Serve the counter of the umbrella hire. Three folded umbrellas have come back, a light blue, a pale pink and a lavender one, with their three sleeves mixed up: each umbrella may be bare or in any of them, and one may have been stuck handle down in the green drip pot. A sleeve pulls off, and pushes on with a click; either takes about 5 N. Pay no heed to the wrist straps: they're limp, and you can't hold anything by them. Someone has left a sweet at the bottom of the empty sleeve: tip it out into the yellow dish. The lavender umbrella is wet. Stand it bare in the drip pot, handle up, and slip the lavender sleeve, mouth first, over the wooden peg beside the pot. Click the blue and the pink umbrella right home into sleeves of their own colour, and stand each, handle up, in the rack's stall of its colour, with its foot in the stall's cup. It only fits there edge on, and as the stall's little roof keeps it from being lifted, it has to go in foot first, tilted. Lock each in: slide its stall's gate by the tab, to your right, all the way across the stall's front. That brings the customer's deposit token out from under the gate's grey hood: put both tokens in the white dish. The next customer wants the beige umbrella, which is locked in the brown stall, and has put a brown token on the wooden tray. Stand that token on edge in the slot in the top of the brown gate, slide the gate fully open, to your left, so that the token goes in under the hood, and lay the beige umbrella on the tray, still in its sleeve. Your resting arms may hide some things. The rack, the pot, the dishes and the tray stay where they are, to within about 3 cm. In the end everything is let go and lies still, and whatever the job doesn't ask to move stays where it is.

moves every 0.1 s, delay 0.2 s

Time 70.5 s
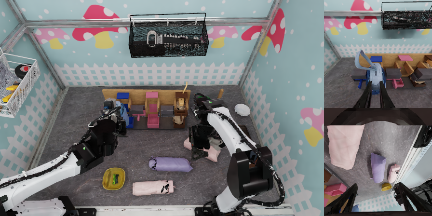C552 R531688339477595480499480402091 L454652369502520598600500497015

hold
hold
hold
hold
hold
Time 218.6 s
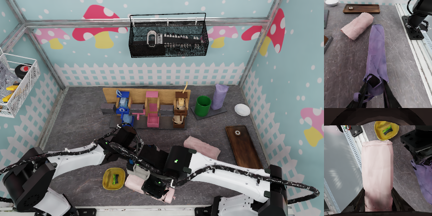C552 R487677296461592493536523590043 L492703331574567497499496400028

R502462482488513506490 L501526505504497500490
R500467486491510506490 L500521503503497501490
R501470488492508506490 L500513503503498501490
R501473489493507506490 L499510502502498502490
R501472489494506506490 L497511500501498502490
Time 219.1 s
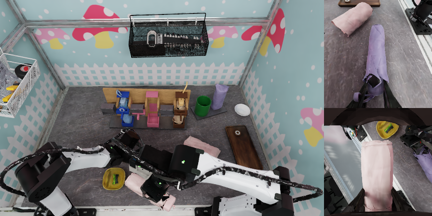C552 R488670291459590489550533580044 L493711331575566498499498400028

R500472490495506507490 L497511499501498503490
R500472490495505507490 L496510499501498503490
R500473491495505507490 L496510499501498503490
R500473491495504507490 L496510499501498503490
R500474492496503508490 L496510499501498503490
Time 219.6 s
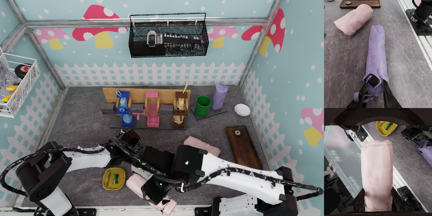C552 R489666289459590487557536573044 L494711332575566498499499400028

R499477493497502508490 L496511499501498503490
R499479495498501508490 L496510499501498503490
R498480496498500507490 L496510499501498503490
R497481496499499507490 L496510499500498503490
R497481496499499508490 L496510499500498503490
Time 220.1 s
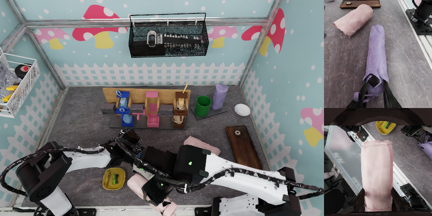C552 R490664287458590486560539570044 L494711332576566499499499400028

R497481497499499508490 L496510499500498503490
R497482497499499508490 L496510499500498503490
R497482497499499508490 L496510499500498503490
R497482497499499508490 L496510499500498503490
R497482497500499507490 L496510499500498503490
R497482497500499507490 L496509499500498504490
R497482498500499507490 L496509499500498504490
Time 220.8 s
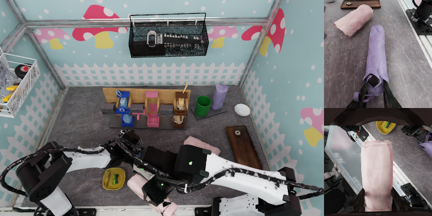C552 R490664287458590486561539569044 L494711332576565499499500400028

R497482498500499508490 L495508499499498504490
R496482498500499508490 L495508499499499503490
R496482498500499508490 L495508499499499503490
R496482498500499508490 L495508499499499503490
R496482498500499508490 L495508499499499503490
R496482498500499508490 L495508499499499504490
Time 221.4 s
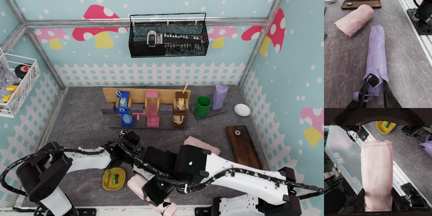C552 R490664287458590486561539569044 L494711332576565500500501400028

R496483498500499507490 L495508499499499504490
R497487499500499506490 L495508499498499504490
R497494499500500503490 L495508499498499504490
R498498500 L495508499499499504490
R497499500 L495508499498499504490
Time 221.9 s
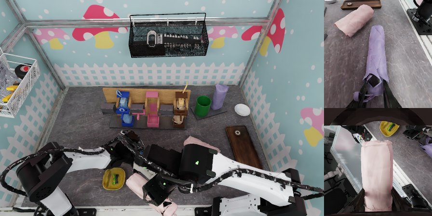C552 R490660286453587486558542570044 L494711332576565500500501400028

R497499500 L495508499498499504490
R497499500 L495508499498499504490
R497499500 L495508499498499504540
R497499500 L495508499498499504540
R498499500 L495508498499499503540
R498499501 L496504498499499502525
L497502498499500501520
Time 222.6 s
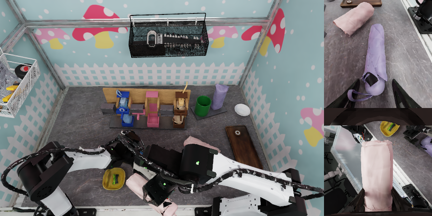C552 R489660286453587486558543569044 L494712332575566501500501400068

L497501498499500501508
L497501497
L497501497
L497501497
L484481497
L472461497
R505499501496506500490 L465440501503502501500
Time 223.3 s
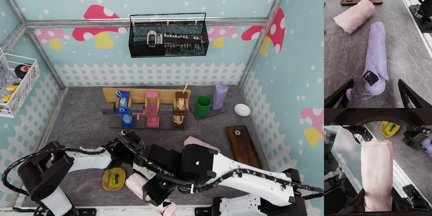C552 R489659286453587486558543569044 L493713332574567501501500400090

R510499501492512501490 L464429504508505501500
R511500504488518501490 L465429501510509503500
R511504508485522500490 L462435495511511506500
R499514520481527499490 L455438483510513509500
R487522531477530499490 L451437475511514510500
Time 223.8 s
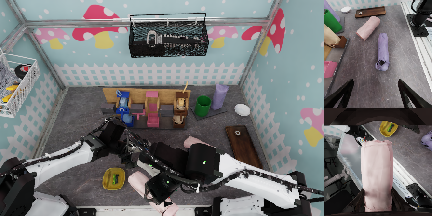C552 R491657287448584486563549560044 L482690337573568508502510401090

R476528547476530500490 L447436464512515510500
R468530556477528502490 L445437456513515511500
R463530560480524504490 L448440449518518514500
R462527558483520505490 L452442446523521517500
R458523552487514506490 L462459449525522520500
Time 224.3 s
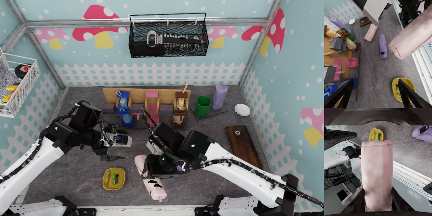C552 R485665305443581487579559516044 L465662332568572514488530405090

R455519549490510506490 L471475454526522521500
R448513542494506506490 L485501463523520521500
R445511538497503506490 L495514475521516519500
R462507523499501504490 L504521484521512515500
R481504511499501503490 L511523489522509511500
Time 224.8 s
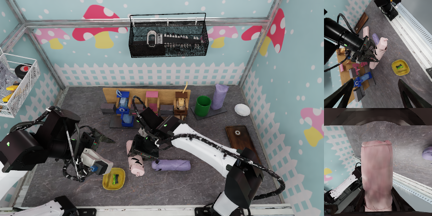C552 R468675327438578487579561493044 L456648315559578521455553428090

R495500499 L513515496521505505500
R498499496 L514507501519501500500
R499499496 L511501508514497496500
R499499496 L509500511510495495500
R500500495 L505496510506495495500
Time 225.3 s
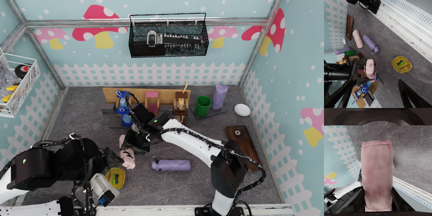C552 R462677332436576488577563491044 L461658307551581528435558451090

R500500495 L503494507504497495500
R500500495 L502493504502498496500
R500500495 L501494502501499496500
R500500495 L500495501501499497500
R500500496 L501495501501499497500
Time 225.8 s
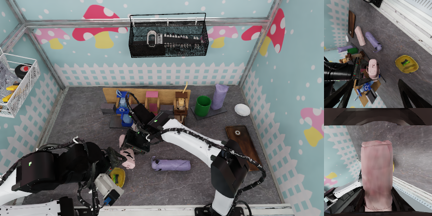C552 R461677332436576488577563491044 L463659309551579534437561452090

R500500496 L501495500501499497500
R500500497 L500495501501499497500
R501501497 L500495501501499497500
R501501498 L500495501501499497500
R501501498 L501495501501499497500
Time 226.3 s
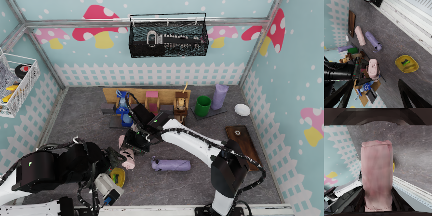C552 R461677332436575487576564491044 L463659310551579534437561452090

R501501498 L500495501501499497500
R501501498 L500495501501499497500
R501501498 L500495501501499497500
R501501498 L501495501501499497500
R501501498 L501495501501499497500
R501501498 L500495500501499497500
R501501498 L500496500500499497500
L500496500500499497500
L500496500
L500496499
R501498501 L500496499
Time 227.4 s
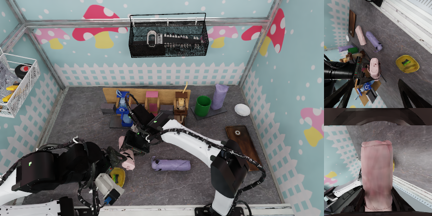C552 R461677331436576487577564491044 L463659310551578535438562452090

L500496499
L500496500
L500496500
L505503504
L510509507
L513513509
L511508507
L511505506501501497500
L510503505501502497500
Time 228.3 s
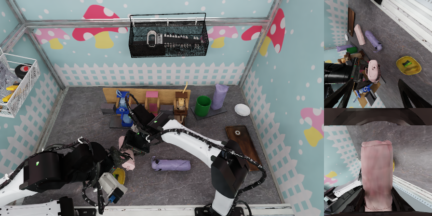C552 R461677331436575487577564491044 L465663312550579535438561451090

L509505505501502497500
L509505505
L508504504500502498500
L509504504
L508505504
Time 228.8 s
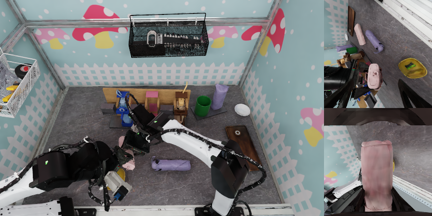C552 R461677331436575487577564491044 L467665314551578536439562451090

L506504503
L504501501
L504499500
L503499499
L502499499
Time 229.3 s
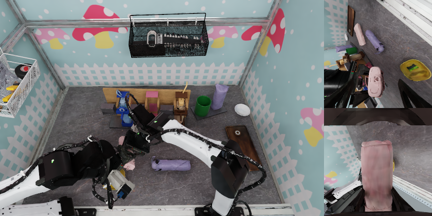C552 R461677331436575487577564491044 L469667315551578536439563451090

L502500499
L502500499
L502500499
L502500499
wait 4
L500500499500501499460
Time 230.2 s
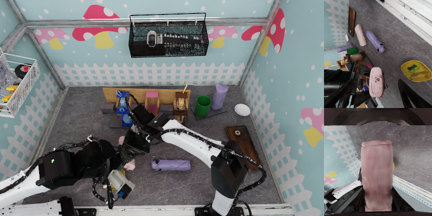C552 R461677331436576487577564491044 L470667315552577536439563452090

L500500499500501499460
L500499500500500499460
L500498500501500499460
L500498500501500499460
L499498500501500500478
